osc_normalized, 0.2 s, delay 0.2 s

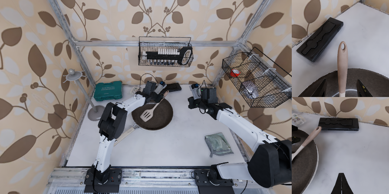R 415 -220 200, 74 20 -64, 27 -96 0, 0. L 502 -42 142, 53 -60 -60, -75 -66 0, 48. Camera -54 64 800, 63 1 -77, 1 -100 -1

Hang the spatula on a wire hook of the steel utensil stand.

[0.000, 0.000, 0.000, 0.000, 0.000, 0.000, 1.00, 0.030, -0.039, -0.057, 0.007, -0.006, 0.020, -0.01]
